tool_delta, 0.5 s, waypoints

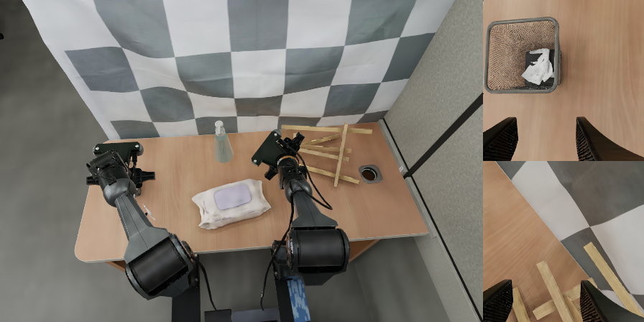R 104 775 516, -2 60 80, 59 -64 50, 51. L -347 731 379, -21 93 31, 97 16 17, 45. Camera 913, -2 85 52, 100 3 0

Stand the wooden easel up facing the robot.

R484484536497493464495 L444537461510524505499
